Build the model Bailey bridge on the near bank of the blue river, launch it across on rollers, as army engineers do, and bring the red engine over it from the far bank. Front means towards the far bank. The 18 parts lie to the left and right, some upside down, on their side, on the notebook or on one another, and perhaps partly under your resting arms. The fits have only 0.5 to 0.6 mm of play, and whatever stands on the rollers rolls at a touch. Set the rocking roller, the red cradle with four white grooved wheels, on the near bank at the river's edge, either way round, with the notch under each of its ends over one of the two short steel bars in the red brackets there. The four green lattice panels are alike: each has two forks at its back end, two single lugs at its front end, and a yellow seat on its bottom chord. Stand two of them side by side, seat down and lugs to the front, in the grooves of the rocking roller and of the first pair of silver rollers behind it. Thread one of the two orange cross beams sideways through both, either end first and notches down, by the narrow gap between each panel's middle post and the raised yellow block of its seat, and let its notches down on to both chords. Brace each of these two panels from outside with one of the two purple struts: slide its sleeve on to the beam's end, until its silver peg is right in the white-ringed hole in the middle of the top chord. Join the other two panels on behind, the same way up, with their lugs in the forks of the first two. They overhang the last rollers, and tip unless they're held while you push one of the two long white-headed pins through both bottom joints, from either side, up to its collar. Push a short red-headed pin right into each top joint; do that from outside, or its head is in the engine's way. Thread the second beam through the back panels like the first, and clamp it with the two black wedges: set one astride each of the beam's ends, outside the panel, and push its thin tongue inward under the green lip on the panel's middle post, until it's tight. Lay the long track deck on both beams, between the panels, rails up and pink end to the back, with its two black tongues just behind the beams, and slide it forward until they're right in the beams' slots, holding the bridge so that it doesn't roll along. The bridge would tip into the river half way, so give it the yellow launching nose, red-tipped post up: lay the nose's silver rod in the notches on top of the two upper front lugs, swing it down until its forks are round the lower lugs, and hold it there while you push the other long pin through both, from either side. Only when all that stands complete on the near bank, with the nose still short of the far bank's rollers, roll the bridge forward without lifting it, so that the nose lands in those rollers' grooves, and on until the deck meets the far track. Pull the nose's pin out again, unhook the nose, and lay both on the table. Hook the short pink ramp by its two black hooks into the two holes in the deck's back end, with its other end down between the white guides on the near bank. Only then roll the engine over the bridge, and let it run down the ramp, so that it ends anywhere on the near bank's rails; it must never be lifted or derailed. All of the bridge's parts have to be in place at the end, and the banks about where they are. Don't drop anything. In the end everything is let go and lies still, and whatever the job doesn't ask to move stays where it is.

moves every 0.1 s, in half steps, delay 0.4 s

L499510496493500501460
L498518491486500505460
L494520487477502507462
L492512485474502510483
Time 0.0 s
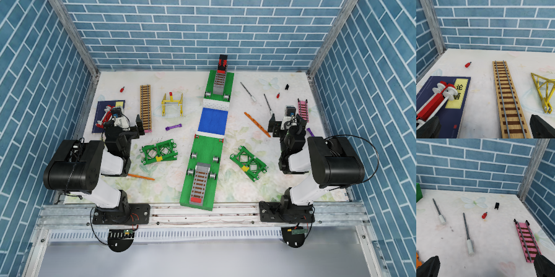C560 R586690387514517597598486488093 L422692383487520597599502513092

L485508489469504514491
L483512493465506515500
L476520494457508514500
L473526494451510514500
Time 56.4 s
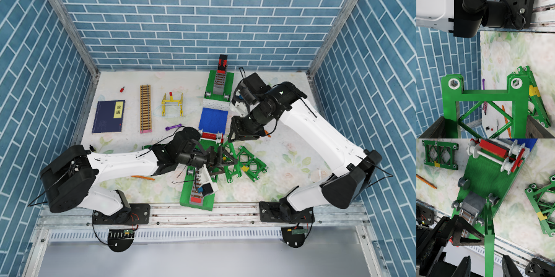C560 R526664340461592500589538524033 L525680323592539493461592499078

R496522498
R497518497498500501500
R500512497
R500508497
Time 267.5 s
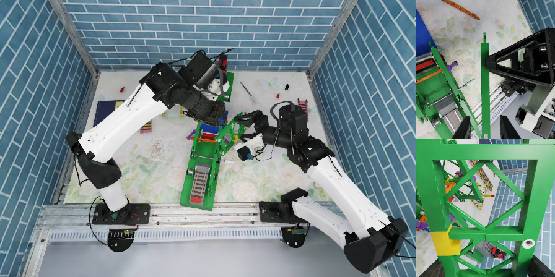C560 R529659350425543551472411535078 L515643344557582511573456448031

hold
L507504502501500502500
L513506502504500502500
L520516504
L524522503504502502500
L521518503
L520524504
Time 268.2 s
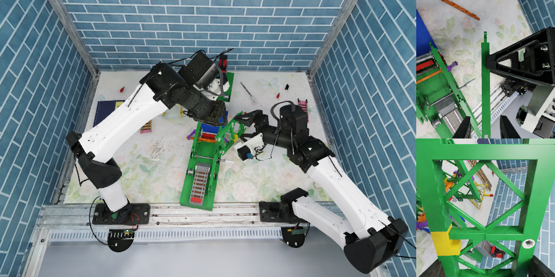C560 R529659350425543551473410535078 L516643345557582511573456448031

L518526505
L517526504
L515524502
L515524502
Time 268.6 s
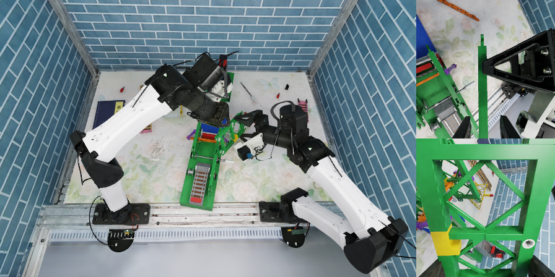C560 R529659350425543551473410535078 L518644345556582512573457447031

L515524502
L511522501501500502500
L510520499
L508516501
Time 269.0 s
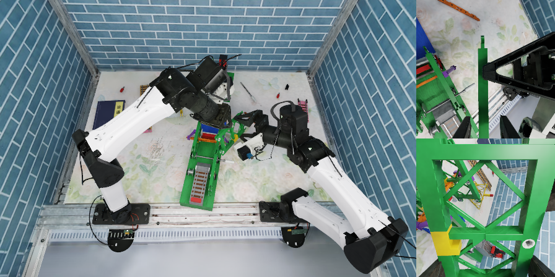C560 R529659350425543551473410535078 L520647345556582512573458447031

L507514499
L506510500
L504510499
L504510499
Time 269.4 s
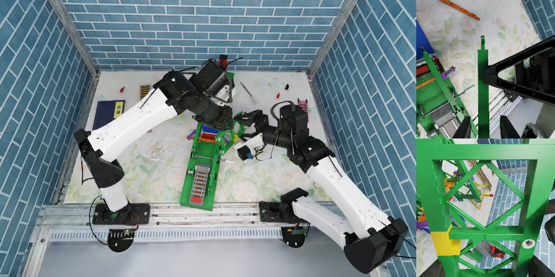C560 R529659350425543551473410535078 L521649345555582512574458447031

L502508499
L502506499500502503470
L500502500500502500470
L502500499500502500488
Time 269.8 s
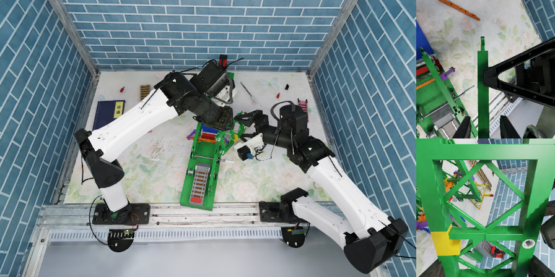C560 R529659350425543551473410535078 L521650345555582512574458447031

L503500500500502500490
L503500500500502500490
L502500499500502500490
hold
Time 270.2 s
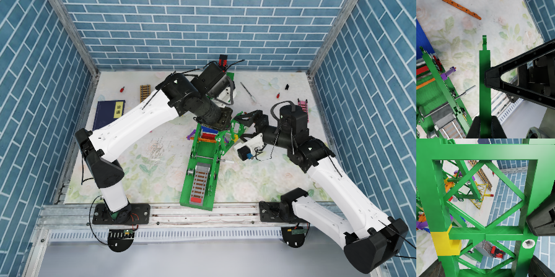C560 R529659350425543551473410535078 L521651345555583512574459447011

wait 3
R498500501500500500515
R498500501500500500515
R500500500500500500514
L500494500
L499490498
L497488500
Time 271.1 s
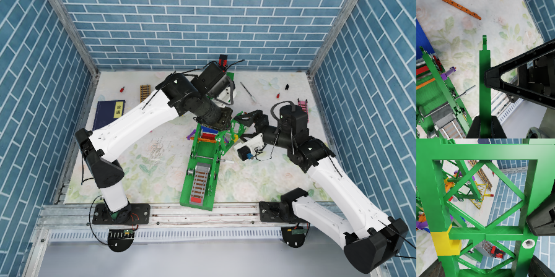C560 R529659350425543551473410535085 L521651345554583512574459447011

R503502500 L497492500
R506504498499500498500 L497492500
R510502494 L497492500
R514500488 L499494498
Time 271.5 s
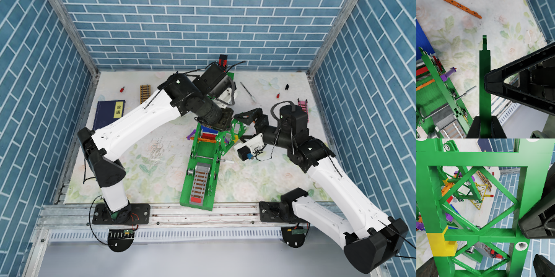C560 R529659350425543551473410535092 L522652345554583511574459446011

R524498479495498497500 L499494498
R529498475492498497500 L499496498
R526498475492498497500 L499496498
R529484475499498498500 L499496498
R538472477503500500500 L499496498
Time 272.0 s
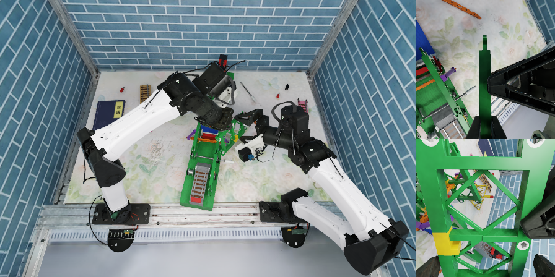C560 R530658349425543550472410535092 L522652345554583511574459446011

R531474484 L499496498
R515484487
R501500489
R499506493
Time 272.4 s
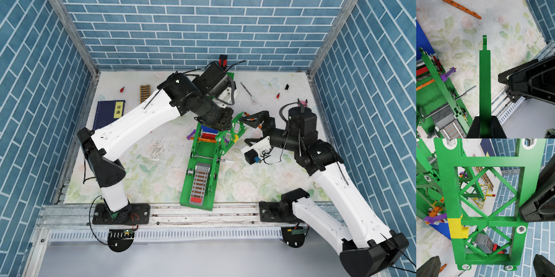C560 R534657346425544550472411536092 L522652345554583511574459446011

R500504494
R500504497
hold
hold
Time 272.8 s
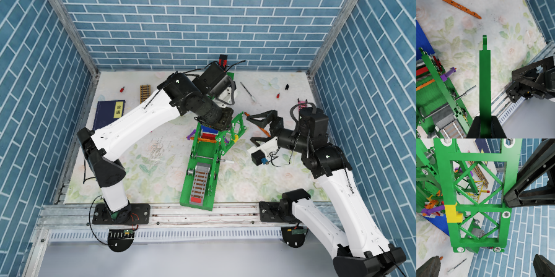C560 R538653345425541552473409533092 L522652345554583511574459446011

hold
hold
hold
R507502499496500501460 L486504505498500501490
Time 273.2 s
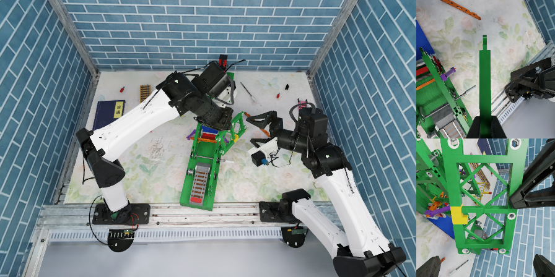C560 R538654344425542551473410534092 L521651345555583512574459446011

R514506498489498502460 L474504510498498504490
R531508508480500507460 L447500522495496507490
R544512514474502512479 L426502530495496510490
R533514508476498513489 L434504528497498508490
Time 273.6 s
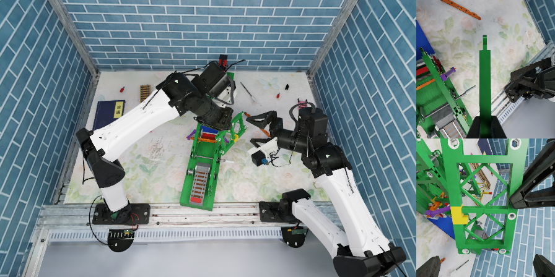C560 R538654344425542551473410534082 L521651345555583512574459446011

R523516499476496513500 L432502522498500510490
R515516492476496515500 L428502518498500510490
R519516497475500517500 L421506519496498511490
R519520497472504517500 L409508521498494513490
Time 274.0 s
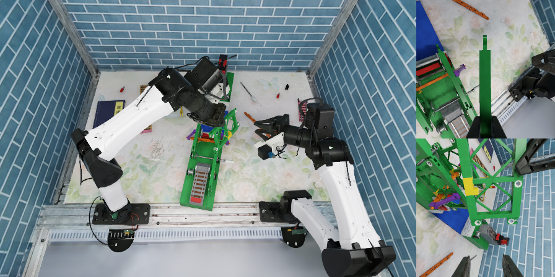C560 R544654348426545551477413544033 L514650349552584513577460450011

R512526495468504518500 L407514515499494514490
R506526492468504518500 L410520510498494515490
R505532490468506518500 L407526507500490518490
R501532489468506518500 L406530505504486520490
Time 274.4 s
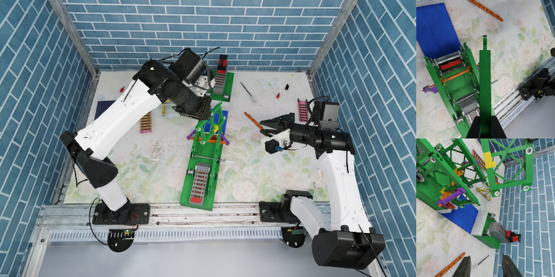C560 R549657350424546547484418554032 L503648353549586516580463453011

R501536489465508517500 L412532503504486520490
R497548487459508517500 L417536490507484520490
R494554484456510517500 L420542482511482522490
R491552481459510517500 L429544477511482522490
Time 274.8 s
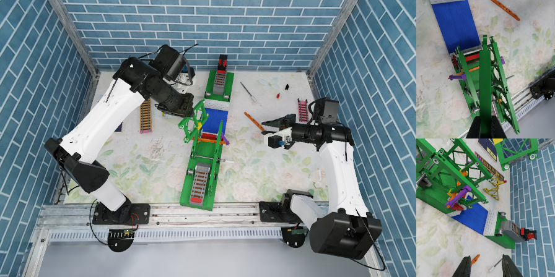C560 R551661351423547543490425565032 L490649355544588519585467458011

R487552479459510517500 L442544471514478519490
R486552481458512518500 L457548466516474518490
R483548483459512517500 L469552461514474517490
R477550480458512516500 L486550459516474515490
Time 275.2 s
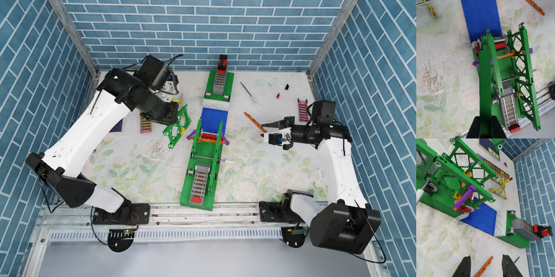C560 R551665351422548539497434575032 L477653351534591525590476464011

R473552478456512517500 L498548462519472513490
R476548479461512513500 L504544468518474511490
R472548477460514511500 L513542470516474510490
R468548475460516511500 L523538469518472508490
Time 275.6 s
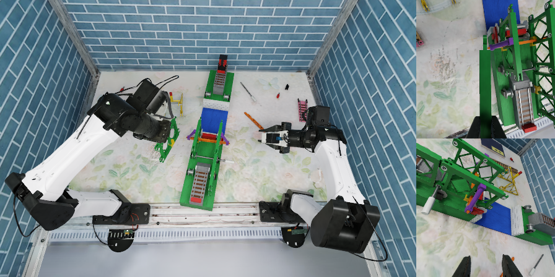C560 R550672349420549535505448585032 L470660341525591533594486469011

R473546478464514508500 L523532475517476507490
R470546478464516508500 L530532476514478507490
R467546478464518508500 L536534477515478508490
R472540480470516505500 L531532484512480511490
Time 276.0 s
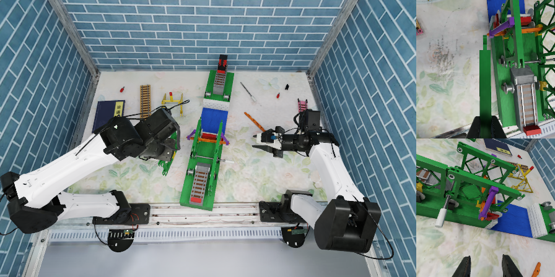C560 R545678346418550529511464593032 L473666331519590540596491473011

R469536479470518505500 L534530484512484508490
R466532482471518504500 L530524492512484505490
R471532482476514503500 L523516499512486505490
R477528486479514500500 L521516500511490504490
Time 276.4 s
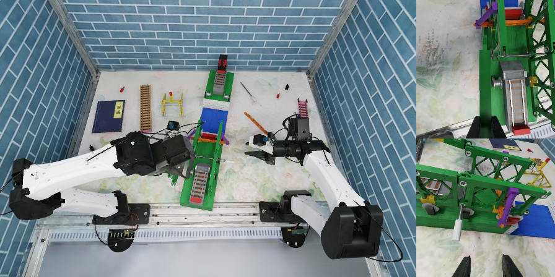C560 R539683341417550523515480597032 L481669323518588545597493475011

R479524489482514500500 L517512507511490504490
R480524486484512500500 L514510507511492504490
R487522488487512501500 L509520508509494508490
R491520492489510499500 L505524512509494508490
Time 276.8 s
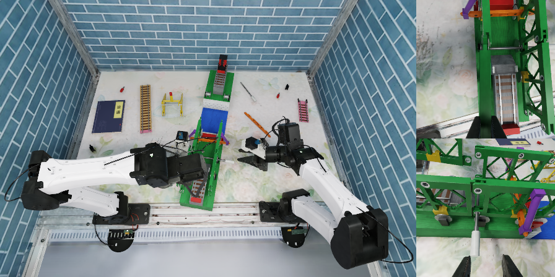C560 R533687337416551520518491598032 L486673319516587546597493478011

R495518494492508499500 L501522513509496508490
R500518497494508500500 L493528514509496511490
R503518500496506498500 L491532514508496512490
R503516500499506498500 L489534512508496512490
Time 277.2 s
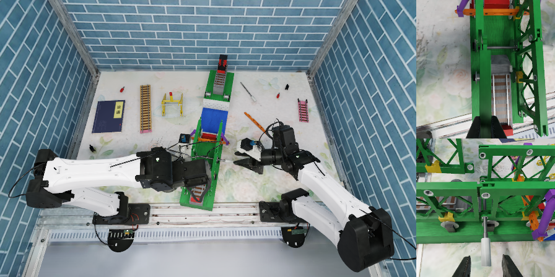C560 R530688335416552518520498598032 L489674317517586548598492480011

R503514500 L488532513508498515490
R503514500 L486530512508498515490
R502512499 L486524512508498515490
R502506499 L486522512508498515490
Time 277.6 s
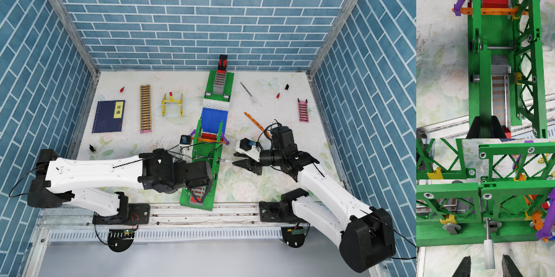C560 R529689334416552518521500598032 L490675318518586548598491481011

L486518512509498513490
L486518512509498513490
L486518512508498515490
L488516511505498512490
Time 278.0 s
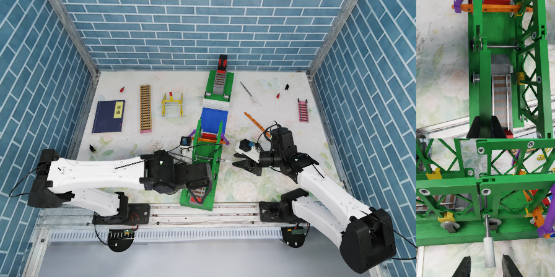C560 R529690334417552519523501597032 L490677318517586548598491481011

L491510508504498507490
L494504505
L498500504
hold
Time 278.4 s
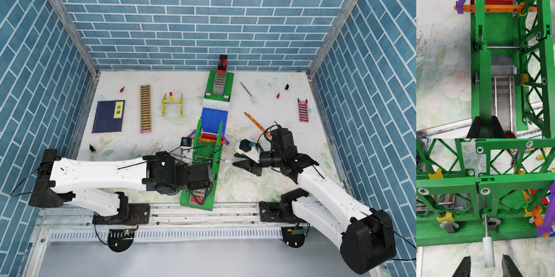C560 R529690334417552520524500597032 L489679318515586550598494481011

hold
hold
R491510505503494503500
R484516512507490505500
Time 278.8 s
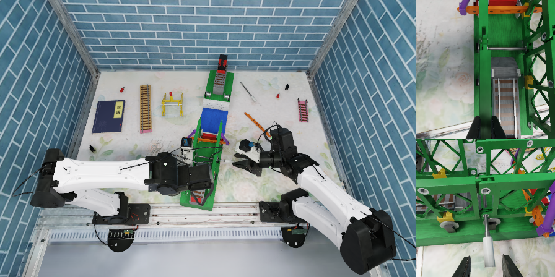C560 R529690334417552520524500597032 L489679319513585551598496481011

R484514512507490505500
R484512509507490505500
R487508506507490505500
R487506506507490508500
R488510505504492505500
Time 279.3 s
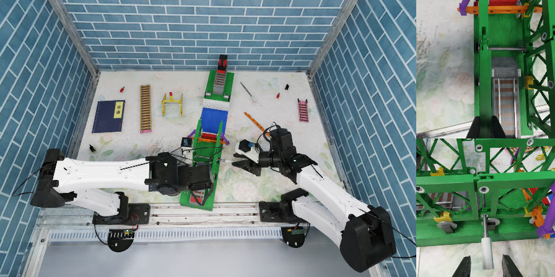C560 R529693335417552520523500597032 L489680319513585551598497481011

R491506502504494505500
R490502501504494505500
R489504496503494503500
R489510494500494503500
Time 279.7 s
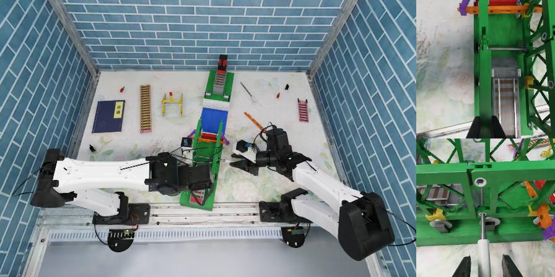C560 R527696336417552517521501598032 L489680319513585551598497481011

R493508495
R496502498
R496498501
R494496500
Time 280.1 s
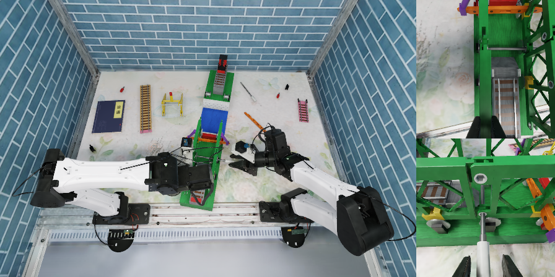C560 R526697336416552517519500598032 L489680319513585551598497481011

R496498498
hold
hold
hold
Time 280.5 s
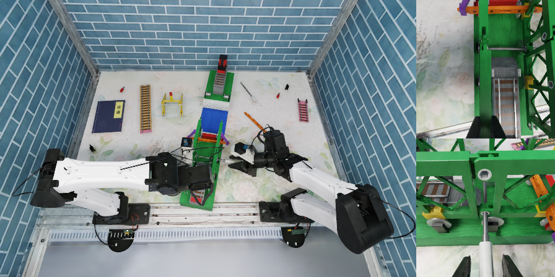C560 R526698336416552516519500598032 L489680319513585551598497481011

hold
R499498498498498501468
R500498500498498501468
R500500500500500500488
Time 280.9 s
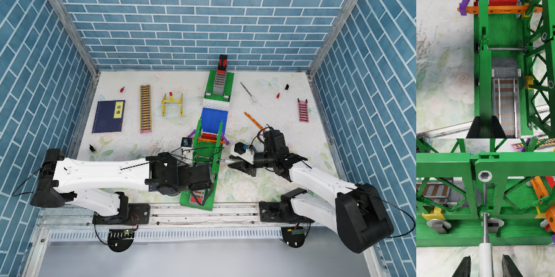C560 R526698336416551516518500598032 L489680319513585551598497481011

R501498502500500500488
R501498502502500499488
hold
hold
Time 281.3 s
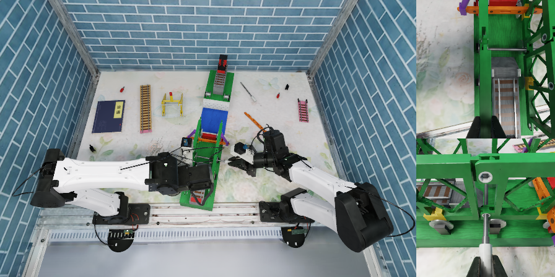C560 R525698336415551514517501598012 L489680319513585551598497481011

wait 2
L496500495
L495502491500500503490
L495502488
L494502487498498501490
L495500491
L496500495
L495500497
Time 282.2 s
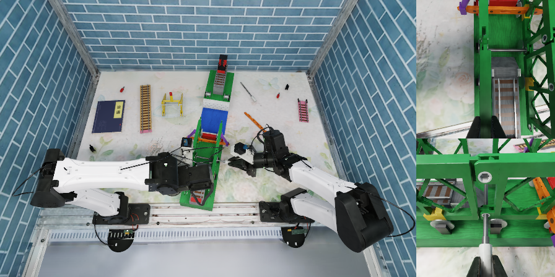C560 R525698335415551514517501599012 L489680319512585551598497482011

R500500503 L496498495
R500500503 L496498495
L497498497
hold
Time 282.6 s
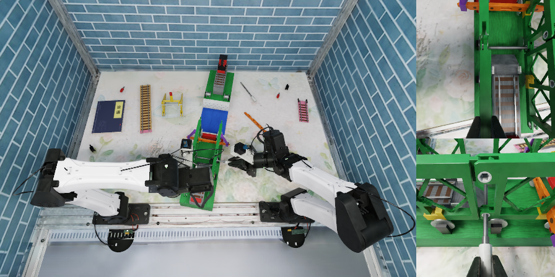C560 R525698335415551514517501599012 L488680318512585551598497482011

hold
hold
hold
hold
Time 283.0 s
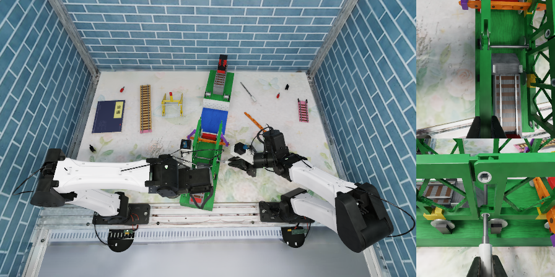C560 R525698335415551514517501599012 L488680317511585551598497482011

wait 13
L500502500
hold
L500504500500500503490
L500506500
L500508500
L500510500500500506490
L501512502
L501512502500500506490
L500510500
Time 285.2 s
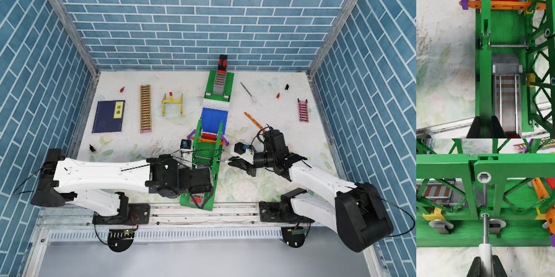C560 R525698336415551515517500599012 L488680317511585551598497483011

L500510500500500506490
L500510500
L500510500
L500506500
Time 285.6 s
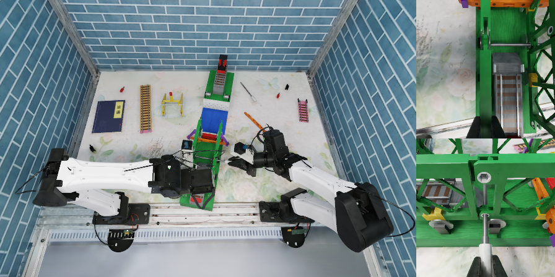C560 R525698336415551515517500599012 L488681317510586551598499483011

L500504500
L500504500
L500504500
hold
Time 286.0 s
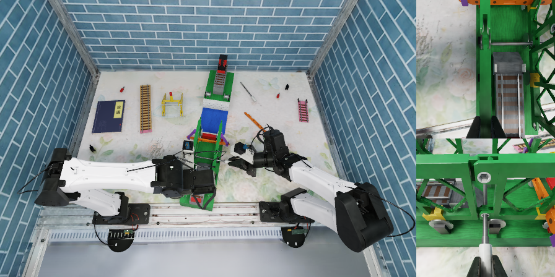C560 R525698336415551515517500599012 L488682317508586550598501483011

hold
hold
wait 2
L501502502
L502502506
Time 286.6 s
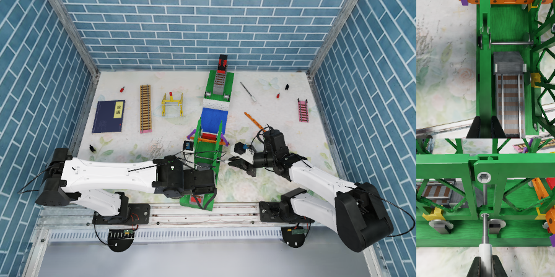C560 R525698336415551515517500599012 L488682317508586550598501483011

L504502507
L502500509
L502500509500500497490
L502500511
L503500513
L503500513
L502500511
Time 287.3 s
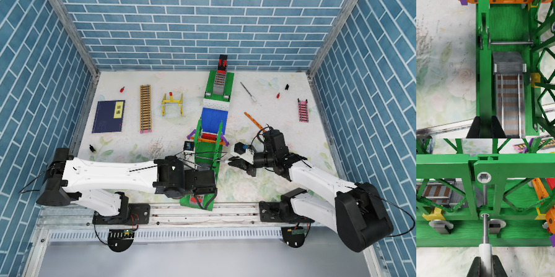C560 R525698336415551515517500599012 L489683317507586550598502482011

L502502511
L502502511
L502502511
L501502513
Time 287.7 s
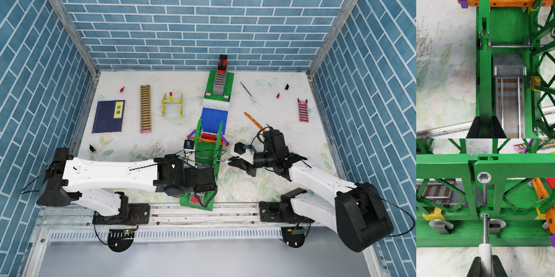C560 R525698336415551515517500599012 L489683319508586551598501483011

L502504514500500497490
L502504514
L501504513
L499504511
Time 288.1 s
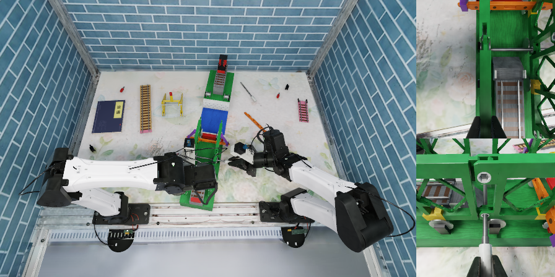C560 R525698336415551515517500599012 L489682320508586551598501483011

L498504510
L498506507
L497506505
L495506504
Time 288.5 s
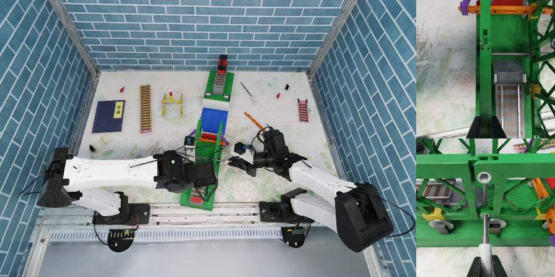C560 R525698336415551515517500599012 L489682322508586551599501483011

L497504503
L497504503
L497502503
hold
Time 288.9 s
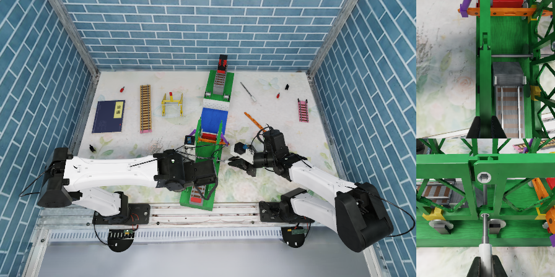C560 R525698336415551515517500599012 L489682322508586551598501483011

hold
hold
hold
hold
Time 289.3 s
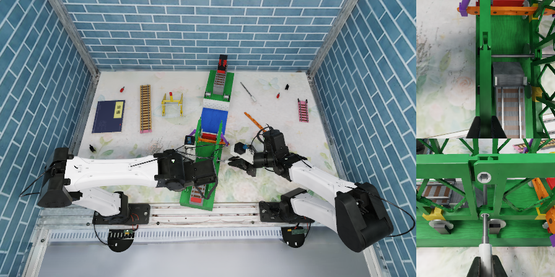C560 R525698336415551515517500599012 L489683323508586551599501483011

hold
R500500500499502498490
R499502498
R499500498
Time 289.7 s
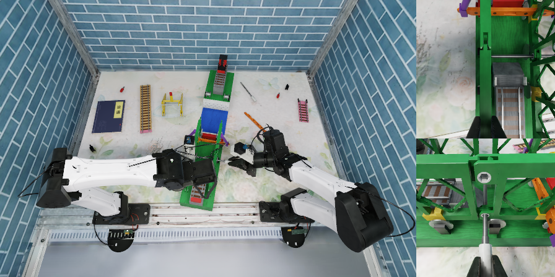C560 R525698336415551515517500599012 L489683323509586551598500483011

R499500498497504497490
R497498500
R497496500500504497490
R498496501
R498496501
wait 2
